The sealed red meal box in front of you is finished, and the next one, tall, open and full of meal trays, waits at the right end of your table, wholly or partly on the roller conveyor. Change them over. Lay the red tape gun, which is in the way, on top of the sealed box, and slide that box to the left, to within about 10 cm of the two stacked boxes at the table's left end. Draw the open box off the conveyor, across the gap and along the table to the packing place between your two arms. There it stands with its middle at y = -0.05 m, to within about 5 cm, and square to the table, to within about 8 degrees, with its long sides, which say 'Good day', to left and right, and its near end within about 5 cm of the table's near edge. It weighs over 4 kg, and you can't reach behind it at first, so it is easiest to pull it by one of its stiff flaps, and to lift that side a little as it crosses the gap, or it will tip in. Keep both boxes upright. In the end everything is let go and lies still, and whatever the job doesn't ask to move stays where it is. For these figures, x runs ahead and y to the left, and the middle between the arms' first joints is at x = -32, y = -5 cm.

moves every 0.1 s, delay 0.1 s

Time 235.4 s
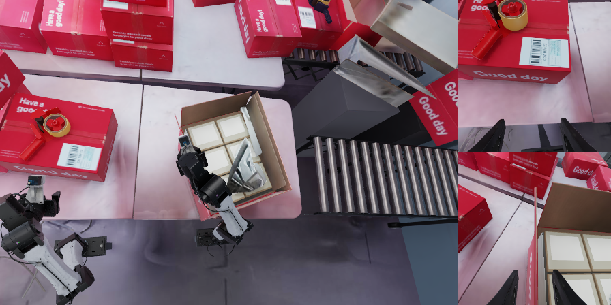C567 R516746335481558579592483535040 L401774293499575566600500501061

R509530490488500489500
R508515489495500492500
R506499488502499495500
R506485488508499498505
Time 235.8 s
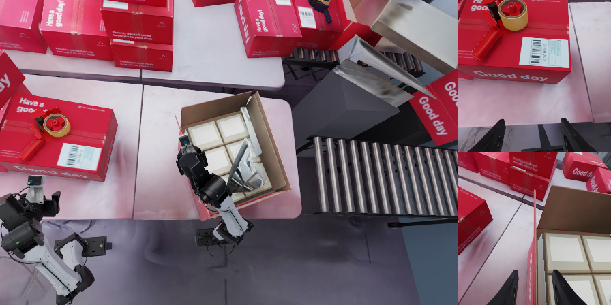C567 R517745335480555581593483534040 L401774293499575566600500501061

R506477489512499500505
R519489494508501497506
R531504500503503494500
R538515504499505492500
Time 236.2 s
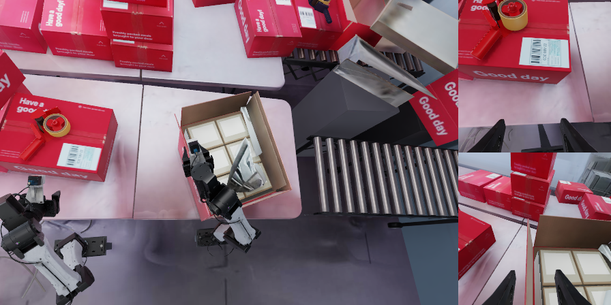C567 R521730332475535590594487531046 L401774293499575566600500501061

R528523504495503491500
R524526503493501491505
R524529504492500492505
R532532505491502492500
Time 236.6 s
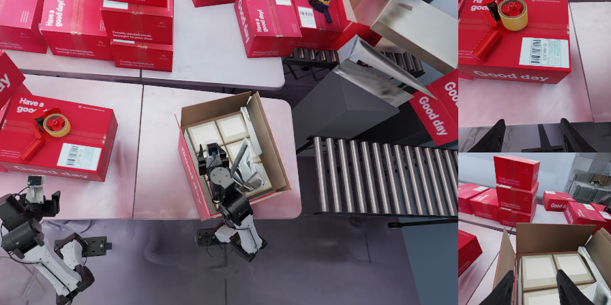C567 R534725334483526595597487522050 L401774293499575566600500501061

R522532502490500493500
R521530501491499494506
R523533503490499494506
R530537506490501495500
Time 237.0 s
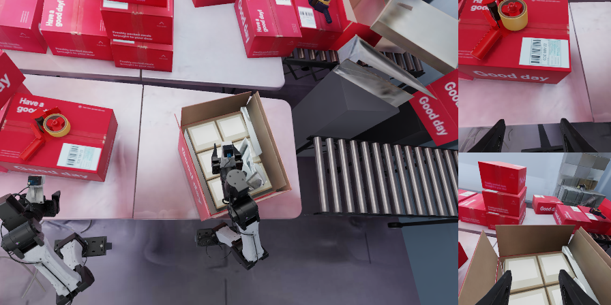C567 R548723334490521597598486513055 L401774293499575566600500501061

R518536506488498495500
R515535507488496497507
R518535510488497499507
R522539511488498500500
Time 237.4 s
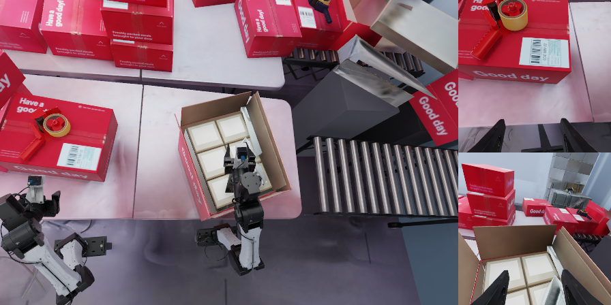C567 R560722335497516599599484506061 L401774293499575566600500501061

R523540512488497502506
R523538514488496504506
R521537516488495506500
R521537518487494508508
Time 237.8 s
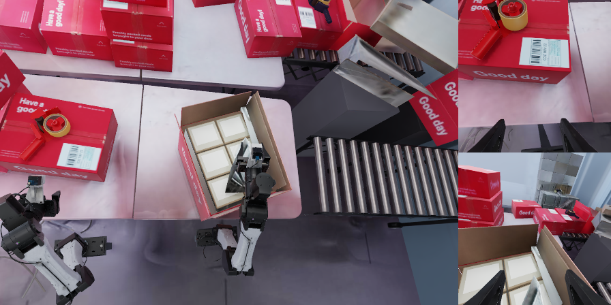C567 R574722337505512599599485497068 L401774293499575566600500501061

R523540521486493510508
R528542524486493512500
R516541520486492512500
R516540520486491513508
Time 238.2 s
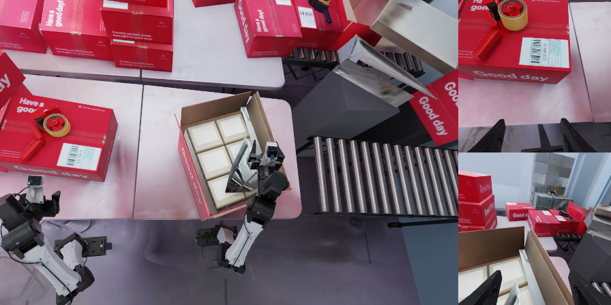C567 R586722340508510599599487494076 L401774293499575566600500501061

R520537517488492515508
R532536517488494517500
R525535516488494517500
R523533514490493517507
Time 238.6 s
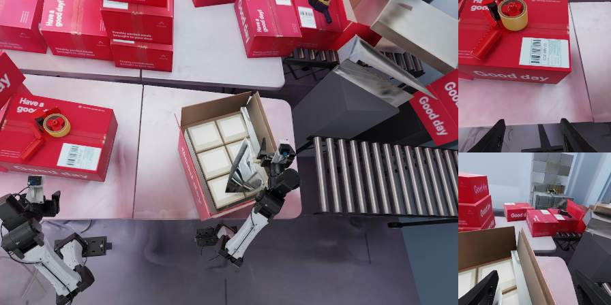C567 R597723343507510599599491494083 L401774293499575566600500501061

R525531512491492518507
R533529510492493519500
R527530511491494519500
R527533512491493520505
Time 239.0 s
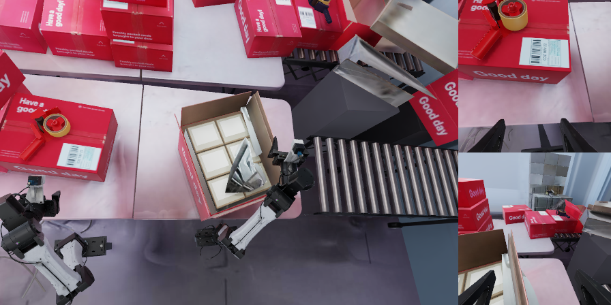C567 R609722345506509599600494494090 L401774293499575566600500501061

R529533510492492520505
R537530508493493520500
R529532509493493519500
R529535510493493520500
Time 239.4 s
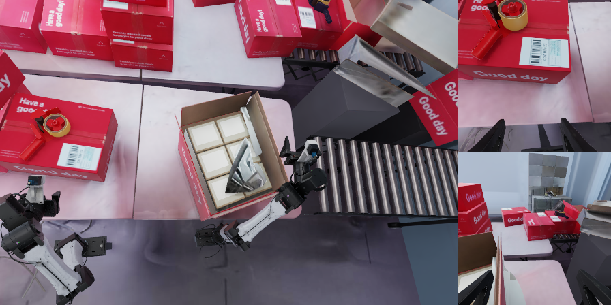C567 R619722345505507600600498495094 L401774293499575566600500501061

R531535508493492520500
R537533507494493519500
R541540508493492519500
R540547508493491520500
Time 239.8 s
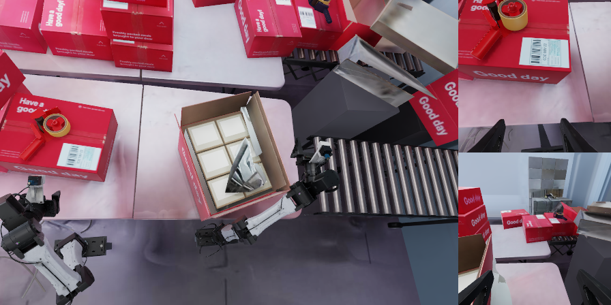C567 R632722346502504600600500498094 L401774293499575566600500501061

R536547508493491519500
R530554506492489519500
R523560504492488517500
R518562503492487517500
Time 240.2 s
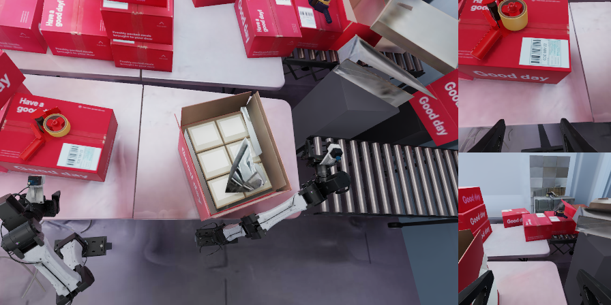C567 R643728347499505600600502501094 L401774293499575566600500501061

R511569501491488517500
R507576501490488517500
R503579500490489518500
R500578498490490518500
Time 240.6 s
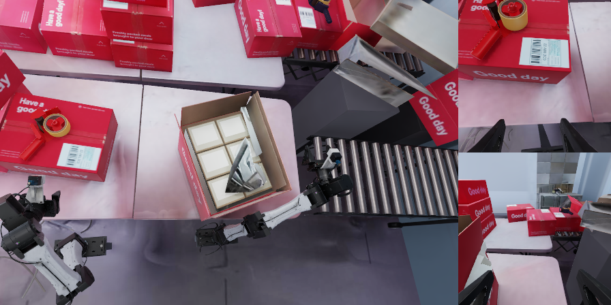C567 R647737346492507599600501508094 L401774293499575566600500501061

R498576496490491519500
R495574494490492518500
R493563495491493519500
R491566495490494520500
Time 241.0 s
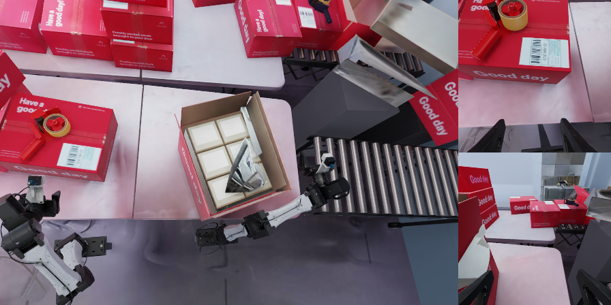C567 R650754344487512598599501513094 L401774293499575566600500501061

R490568494490494521500
R490574492489494523500
R490565493490494523500
R490567493490494523500
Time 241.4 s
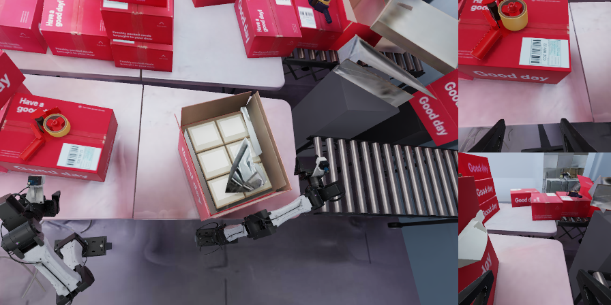C567 R650765343485516598599501515094 L401774293499575566600500501061

R489572493489494525500
R488580491488495527500
R487571492489496527500
R485570490489496527500
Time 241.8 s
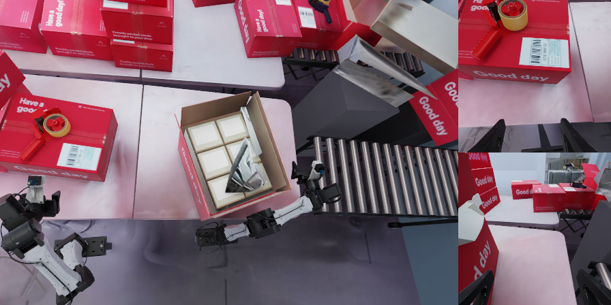C567 R651778341483521596599503517094 L401774293499575566600500501061

R484568490489496526500
R484574488488496526500
R483568489489497527500
R480568488488496528500
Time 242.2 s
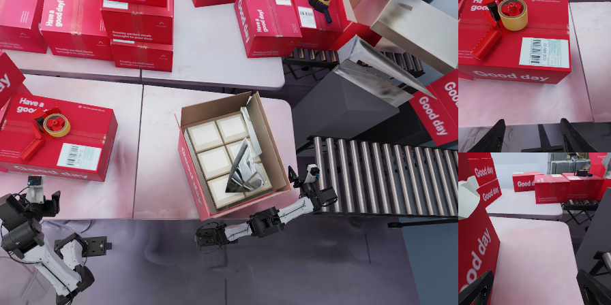C567 R652790339481525595598505518094 L401774293499575566600500501061

R477567486488496527500
R477561487488496527500
R474564485488496528500
R472565484487495529500
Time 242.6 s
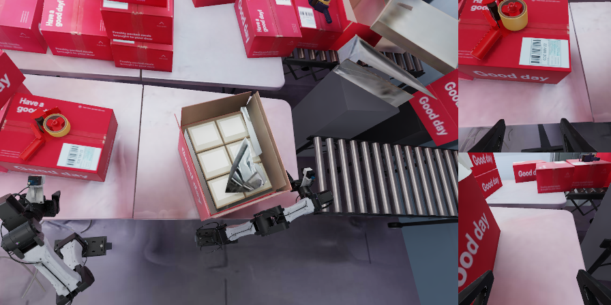C567 R653801337479530593598508520094 L401774293499575566600500501061

R471560484488496529500
R468561482488495530500
R465560481488495531500
R465553483489495530500
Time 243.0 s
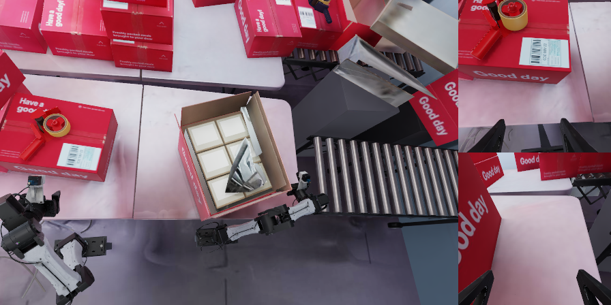C567 R653815334475536590597512522094 L401774293499575566600500501061

R461553481489494532500
R458549480490494532500
R457545480490494533500
R460533484491496531500
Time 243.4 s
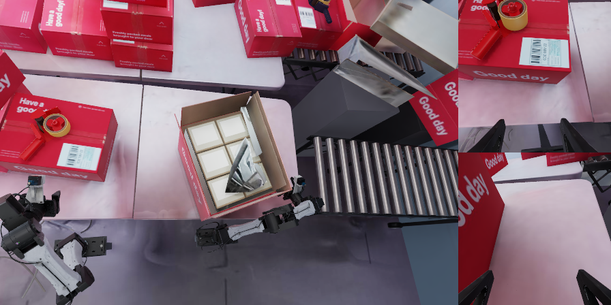C567 R651828330469540586595518526094 L401774293499575566600500501061

R460527486492496531500
R460522487492496530500
R461523487492497531500
R462521487492498532500
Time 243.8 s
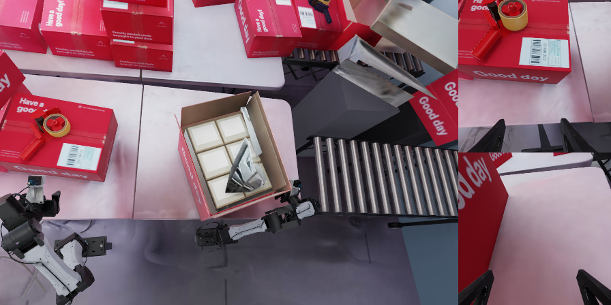C567 R649835328464542583593520530094 L401774293499575566600500501061

R463517488493498531500
R463514489493498531500
R463513489493499531500
R464511490493499531500
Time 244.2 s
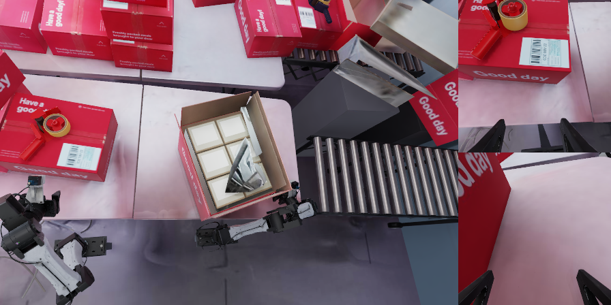C567 R648840326462543582592523531094 L401774293499575566600500501061

R465510490493499531500
R465508491493500531500
R466505492494500530500
R467501493494500529500
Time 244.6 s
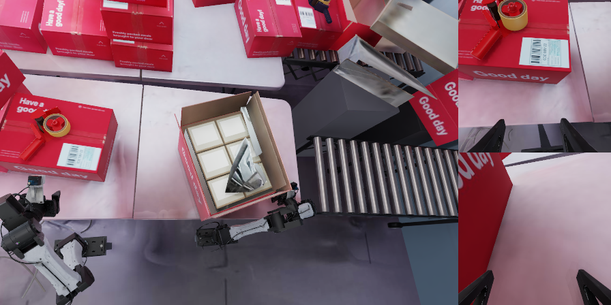C567 R647843325459543580591525533094 L401774293499575566600500501061

R468501493494501529500
R468501493494501529500
R468501494494501530500
R468500494494501530500
R468500494494501529500
R468500494494501529500
R468500494494501529500
R468500494495501529500
R468500494495501529500
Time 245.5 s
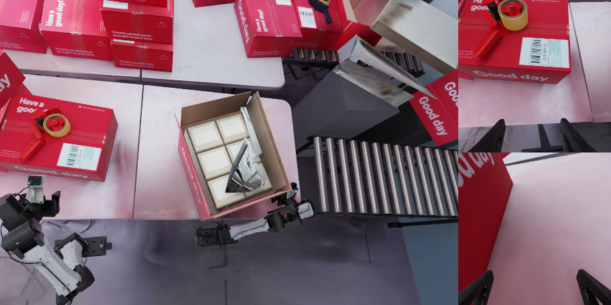C567 R646843325459544580591525533094 L401774293499575566600500501061

R469499494495501528500
R471497494495501527500
R471496495495501527500
R471496495495501526500
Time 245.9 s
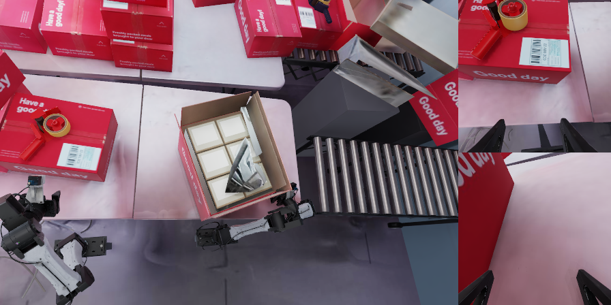C567 R646844324458543580590528533094 L401774293499575566600500501061

R472496495495501526500
R472495495495501525500
R472495495496501525500
R472495495496501525500
R472495495495501526500
R472495495495501526500
R472495495495501526500
R473495495495501525500
R473495495495501525500
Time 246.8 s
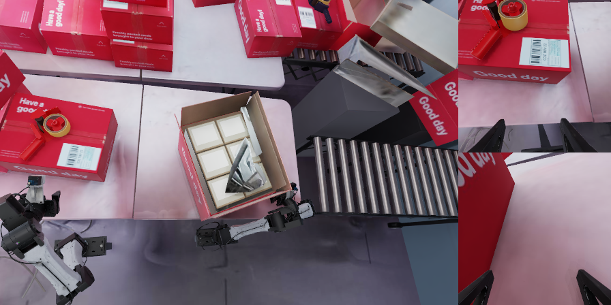C567 R645844324457543580590528533094 L401774293499575566600500501061

R461493491494502531500
R448490488493503537500
R437487484492504543500
R435480483492505545500
R442472488492503540500
R448469493491501536500
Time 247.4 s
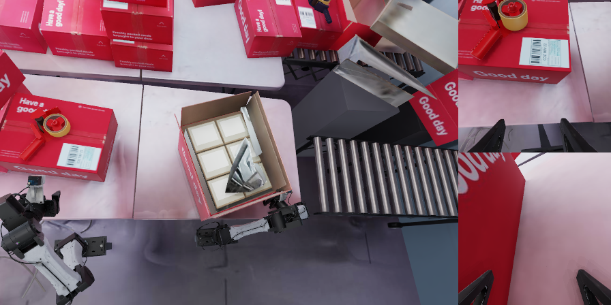C567 R634848320451539578584546530094 L401774293499575566600500501061

R446470495490498537500
R439471495487496541500
R430471494485495546500
R430472494485495546500
